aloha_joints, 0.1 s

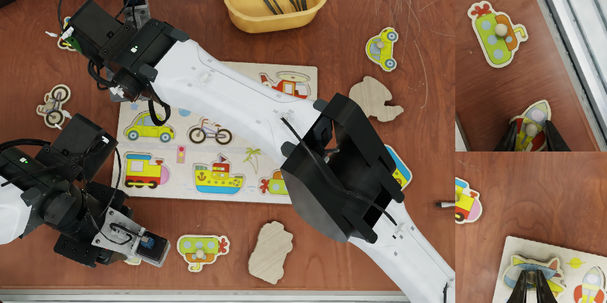R joints 54 143 126 -53 18 41, 374 116 30, 42 7 -90, 16 -99 0, 11. L joints -34 76 32 -41 24 78, 121 141 18, -17 -39 -91, -92 39 1, 31. Camera -2 5 850, 30 -1 -96, 0 -100 1
[-0.587, 1.320, 0.559, -0.722, 0.425, 1.364, 0.33, 0.941, 2.496, 2.201, -0.932, 0.309, 0.718, 0.12]

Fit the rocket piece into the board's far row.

[-0.587, 1.320, 0.559, -0.722, 0.425, 1.364, 0.32, 0.939, 2.520, 2.211, -0.945, 0.310, 0.717, 0.00]
